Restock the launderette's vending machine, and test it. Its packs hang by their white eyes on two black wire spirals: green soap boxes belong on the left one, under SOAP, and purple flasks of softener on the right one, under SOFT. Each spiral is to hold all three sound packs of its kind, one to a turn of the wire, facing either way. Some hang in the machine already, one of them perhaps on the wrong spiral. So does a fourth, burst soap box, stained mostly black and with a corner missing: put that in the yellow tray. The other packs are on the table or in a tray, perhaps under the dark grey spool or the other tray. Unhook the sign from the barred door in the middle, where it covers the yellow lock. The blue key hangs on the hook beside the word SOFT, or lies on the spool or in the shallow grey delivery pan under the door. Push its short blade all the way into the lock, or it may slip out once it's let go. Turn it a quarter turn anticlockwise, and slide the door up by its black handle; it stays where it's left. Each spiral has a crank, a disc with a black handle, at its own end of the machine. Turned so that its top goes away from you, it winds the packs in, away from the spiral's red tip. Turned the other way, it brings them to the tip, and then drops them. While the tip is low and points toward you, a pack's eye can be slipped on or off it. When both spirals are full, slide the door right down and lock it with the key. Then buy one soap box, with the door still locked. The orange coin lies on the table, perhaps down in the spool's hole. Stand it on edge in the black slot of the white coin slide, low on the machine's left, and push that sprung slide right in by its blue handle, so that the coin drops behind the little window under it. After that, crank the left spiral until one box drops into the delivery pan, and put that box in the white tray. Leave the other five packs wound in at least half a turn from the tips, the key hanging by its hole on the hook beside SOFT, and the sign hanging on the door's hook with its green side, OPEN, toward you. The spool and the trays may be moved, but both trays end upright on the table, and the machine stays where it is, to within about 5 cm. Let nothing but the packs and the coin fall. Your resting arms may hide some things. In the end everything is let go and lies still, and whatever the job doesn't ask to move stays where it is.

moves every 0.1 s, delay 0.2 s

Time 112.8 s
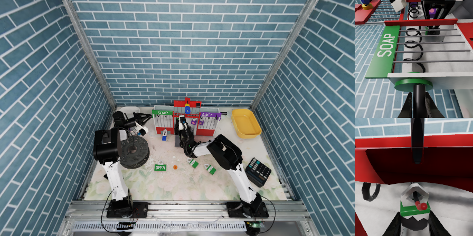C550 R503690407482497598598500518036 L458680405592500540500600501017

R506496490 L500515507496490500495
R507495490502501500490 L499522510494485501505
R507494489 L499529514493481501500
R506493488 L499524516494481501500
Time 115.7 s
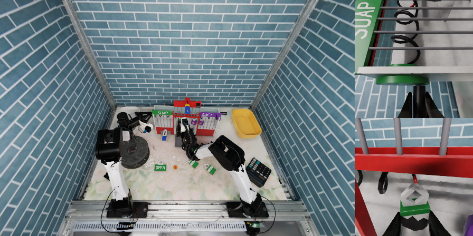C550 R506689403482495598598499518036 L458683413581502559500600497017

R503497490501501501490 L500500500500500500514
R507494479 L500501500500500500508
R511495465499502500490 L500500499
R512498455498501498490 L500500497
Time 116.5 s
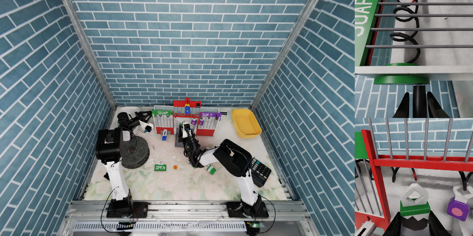C550 R509686387481497598598498519036 L458683414580502561500600497025

R545514484481506495490 L501500497
R548523488478506493490 L501500498
R548531489476505492490
R547534488474504492490
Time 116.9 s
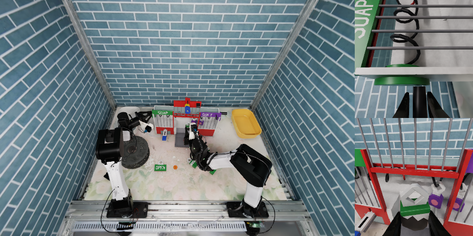C550 R521679382485507599599501515036 L459683413580502559500600497025

R546536486473503492490
R545538485473503492490
R547539484472502492490
R547541483471502492490
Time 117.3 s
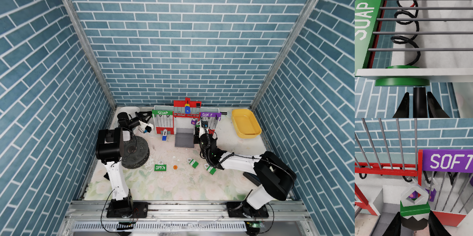C550 R535677380491522597600502509036 L459683413581502559500600498025

R548541482471501492490
R547539483471500494490
R546535485471500496490
R541530486473499498490
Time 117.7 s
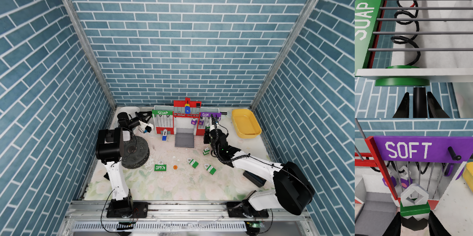C550 R551681378496541591600499505036 L459683413581502559500600498025

R538522489476499500490
R537518491478499500490
R539516493480500500490
R526516492484499500490
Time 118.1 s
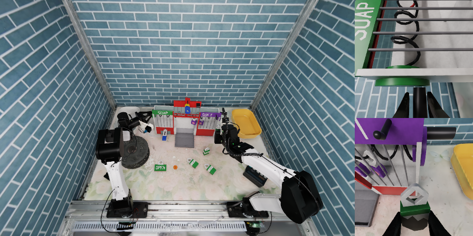C550 R566684377499558582600501500036 L459683413581502559500600498025

R525516492484498500490
R529515493483499500490
R538511496482500500490
R529513496485500499490
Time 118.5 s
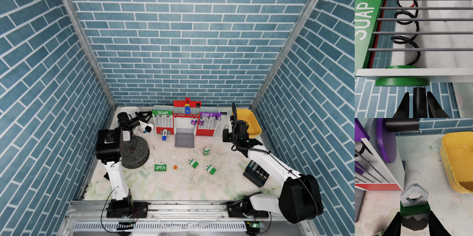C550 R577684377501566575600502497036 L459683413581502559500600498025

R526521495482499499490
R528526494480499500490
R537523497479501501490
R530520496483501501490
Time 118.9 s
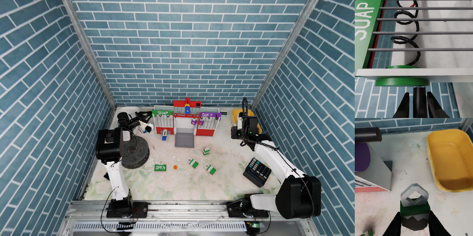C550 R589683379504572569600501493036 L459683413581502559500600498025

R525523500482500501490
R523528504480500502490
R529530511478501503490
R523528504482501503490
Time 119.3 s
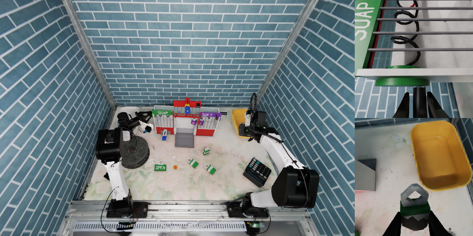C550 R602683383509579560599499487036 L459683413581502559500600498025

R517531506481501503490
R512535510480501504490
R516538520478502505490
R520543519476504505490
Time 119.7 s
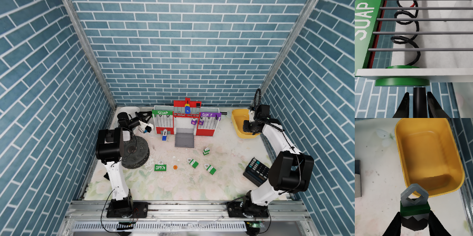C550 R609686389510584553599498484036 L459683413581502559500600498025

R521544515475504506490
R518542511475504506490
R517543510476504506490
R516544508477505506490
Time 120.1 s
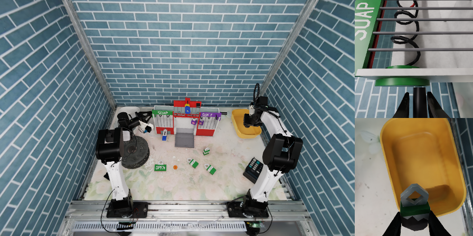C550 R617692402510590541598498480036 L459683413581502559500600498025

R515546508478505505490
R510542498480504505490
R505546491484503504490
R502547485486503504490
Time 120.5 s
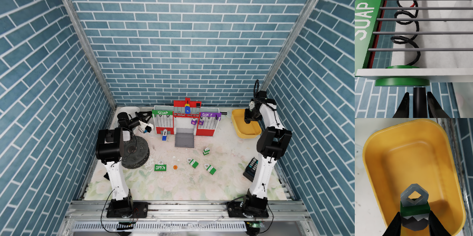C550 R623698414509593534597498478036 L459683413581502559500600498025

R502547489490502503490
R503550493491502503490
R503552493491502503490
R502544492491502503490
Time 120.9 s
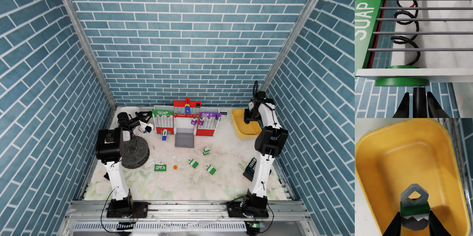C550 R623702414509594533597499477036 L459683413581502559500600497025

R501542488490502503490
R500541485489502503490
R499544482488502503490
R499545480487502504490
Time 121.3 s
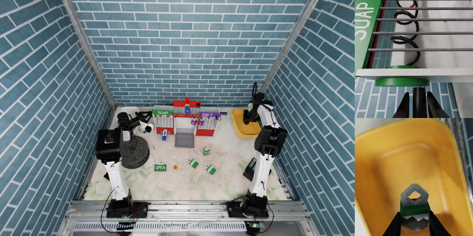C550 R624705416509594534597499477036 L459683413581502559500600497025

R499544480487502504490
R499542481488502503490
R499540482488502503490
R499539481488501503490
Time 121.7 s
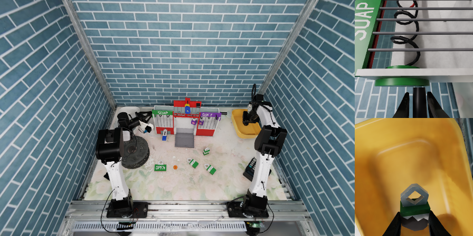C550 R624708415509594532597499476036 L459683413581502559500600497025

R499534483489501503490
R499534483489501503490
R499534482489501503490
R499534482489501503490
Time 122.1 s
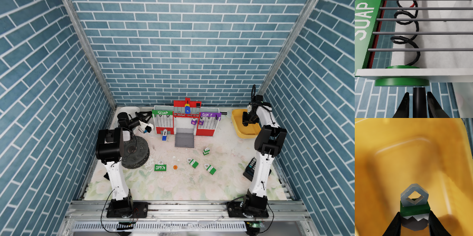C550 R624709415509594532597499476036 L459683413581502559500600497025

R499531483489501503490
R499522488492501502490
R499509491495501501490
R499499496
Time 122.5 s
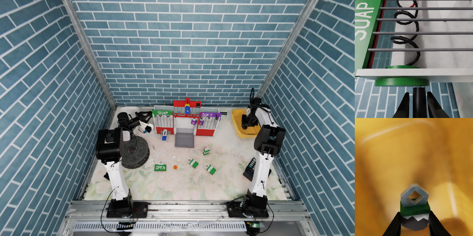C550 R624718412507597524597499476036 L459683413581502559500600497025

R499498496
R499498496
R499498496
R499498496
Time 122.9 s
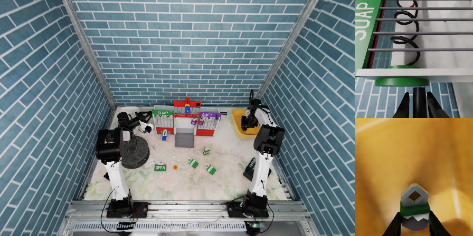C550 R624718412507597524597499475036 L459683413581502559500600497025

R499498496
R499498497499500500514
R499498497499500500514
R499498498499500500513
R500496504
R501496508504499500500
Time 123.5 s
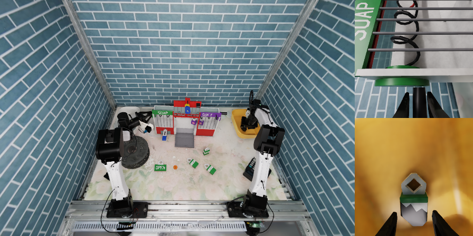C550 R623719409507598519597498475048 L459683413581502559500600497025

R501496509505499500500
R500481506505499499500
R500468503505499499500
R500445503508500498500
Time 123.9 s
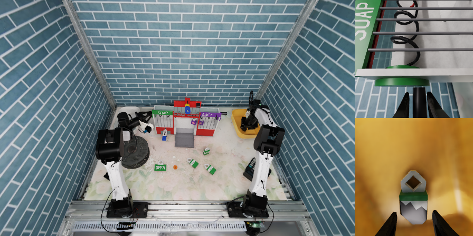C550 R623718409507598520597498475048 L459683413581502559500600497025

R500423505511499498500
R494418499514496497520
R488425489514493497520
R479455472508490498511
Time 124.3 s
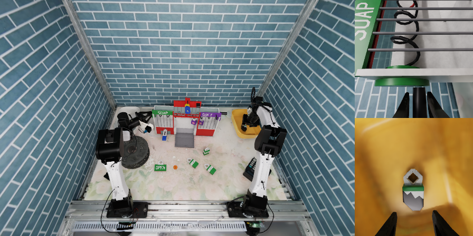C550 R624704410509596527597498475057 L459683413581502559500600497025

R476481469504488499500
R472500471502487500500
R477503485502489500500
R478500486504489500500
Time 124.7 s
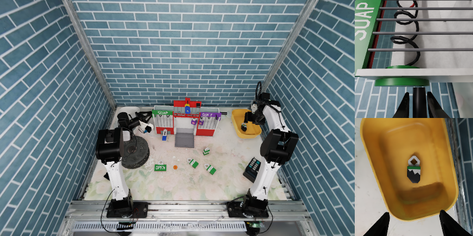C550 R618694397508595529598497482068 L459683413581502559500600497025

R477495484505488500500
R473496474504486500500
R476493481504488500500
R474495482504487500500
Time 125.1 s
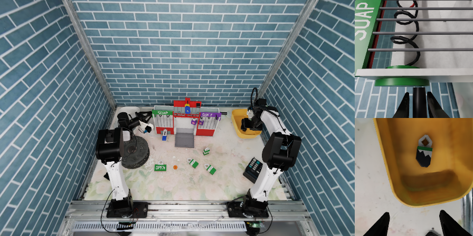C550 R612696388506596528599497491068 L459683413581502559500600497025

R472499481503486501500
R468503473501485501500
R474501481501487501500
R472500483502486501500
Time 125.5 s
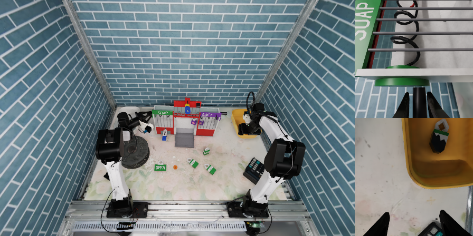C550 R604697379503596527600496502068 L459683413581502559500600497025

R470501482502485501500
R464505474500483501500
R470502481501485501500
R470502483501485501500
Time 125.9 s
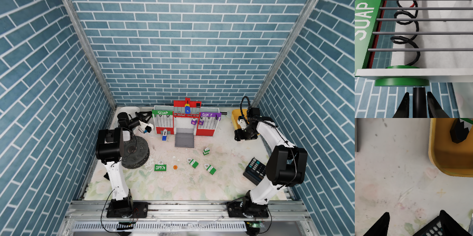C550 R596698371501597526599495515068 L459683413581502559500600497025

R468504481500485501500
R463506475499482501500
R470504481500486502500
R472504481500486502500
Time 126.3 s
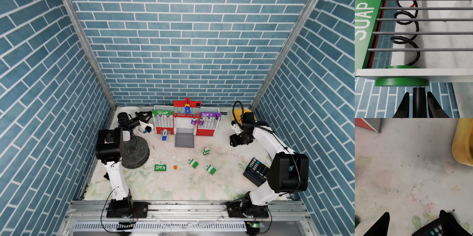C550 R586699364497597524596495529068 L459683413581502559500600497025

R469505479499485502500
R464507473498483501500
R470505480499486501500
R473505478499487501500
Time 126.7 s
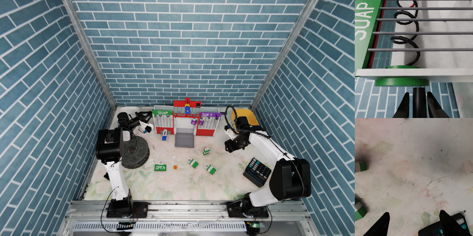C550 R577701357494597523590495542068 L459683413581502559500600497025

R472506475498487501500
R467508469498485501500
R473506476498488501500
R476506475498489501500
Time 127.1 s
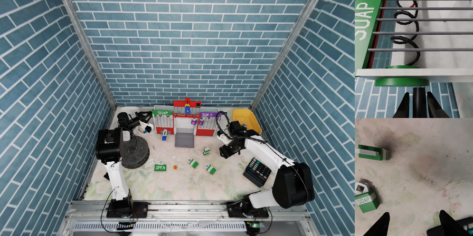C550 R568702349491597521583496555068 L459683413581502559500600497025

R477506475498490501500
R475507471497489500500
R477505474498490500500
R486504483498495500500
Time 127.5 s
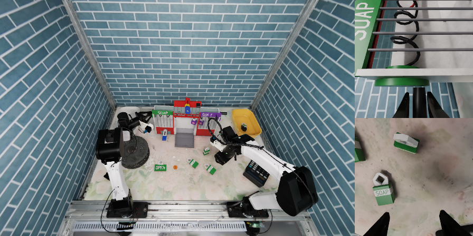C550 R559703340488598518574497567068 L459683413581502559500600497025

R490505485498496500500
R492505486498497500500
R491505485498496500500
R492504487498496500500
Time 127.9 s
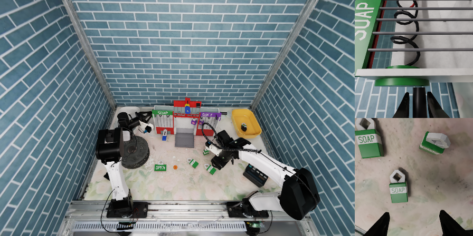C550 R556704337487598517571497570068 L459683413581502559500600497025

R493504489498497500500
R493504489498497500500
R493504488498497500500
R493504488498497500500
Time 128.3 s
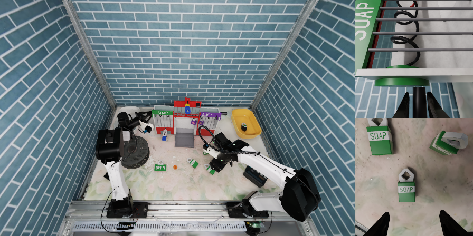C550 R553704334487598516568498573068 L459683413581502559500600497025

R495504490
R498504493
R499503495
R500503496
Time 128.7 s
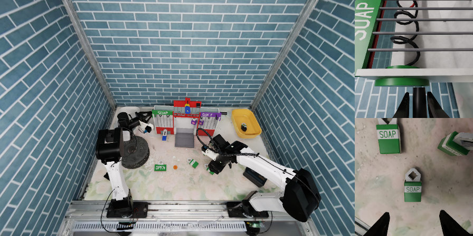C550 R552704332486598515567498574068 L459683413581502559500600497025

R500503496
R500503496
R499502497
R499501498
R499501498
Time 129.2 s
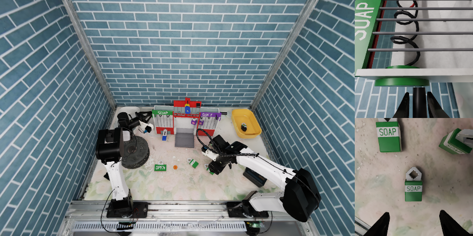C550 R552705331487598514567498575068 L459683413581502559500600497025

hold
hold
hold
hold
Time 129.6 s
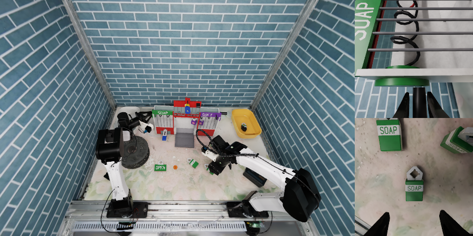C550 R552705331487598514567498575068 L459683413581502559500600497025

R496511504501501501500
R494521508503502502500
R494520508503502502500
R494522509502502502500
R494519511502502502500
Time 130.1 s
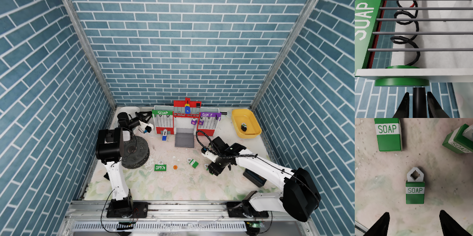C550 R552710331486598514567499574068 L459683413581502559500600497025

R495521509
R496518507
R497515506
R497512506501501500500
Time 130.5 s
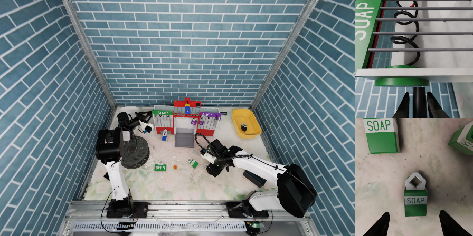C550 R551715332486598515568499573068 L459683413581502559500600497025

R498512504
R499513503499501499500
R500513501
R500513501499501498500
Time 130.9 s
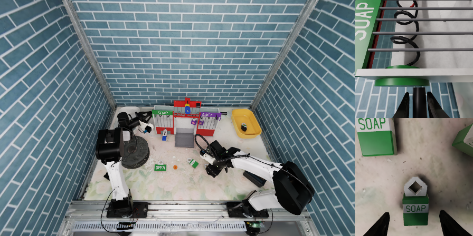C550 R550718332485598515568499573068 L459683413581502559500600497025

R500510501
R500507502
R500505503
R501504503
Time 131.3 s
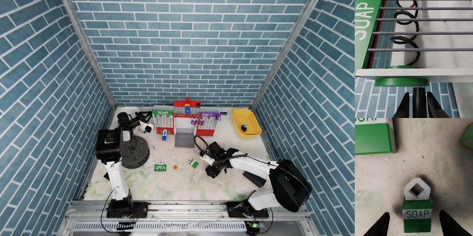C550 R550721332486598514569499573068 L459683413581502559500600497025

R501504502
R501504502
R501504502
R501502502
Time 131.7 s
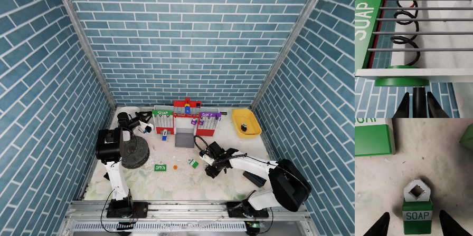C550 R550721332486598514569499572068 L459683413581502559500600497025

R501501502
R501500501500500500460
R501500500500500500460
R501500500500500500460
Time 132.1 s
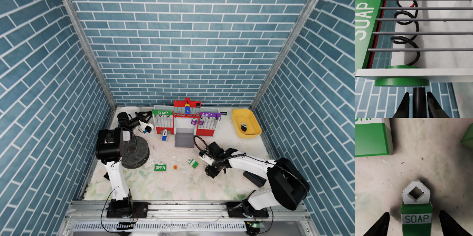C550 R550722332487598514569499572050 L459683413581502559500600497025

R501500500500500500465
R501500500500500500465
R501500500500500500465
hold
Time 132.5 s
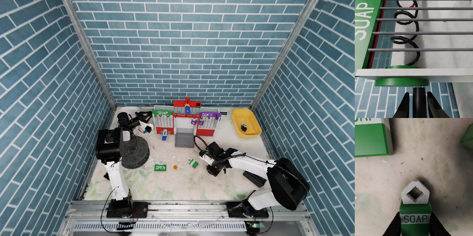C550 R550722332487598514569499572036 L459683413581502559500600497025

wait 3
R502485497499499499490
R504471494497499498490
R496455506504502502490
R485443521513504507490
R478452529519506510490
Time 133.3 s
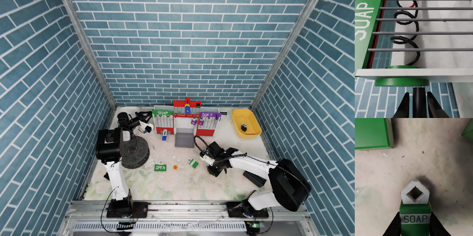C550 R551717331488598513569499572036 L459683413581502559500600497025

R475466530520509511490
R473476532521510512490
R471477537524512514490
R470476539526512516490
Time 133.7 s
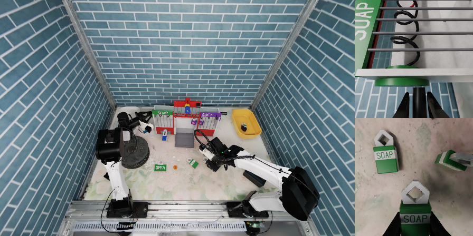C550 R545707338481594530573493568036 L459683413581502559500600497025

R469474540527513517490
R468471542528513518490
R467468544529513519490
R467468544529514519490
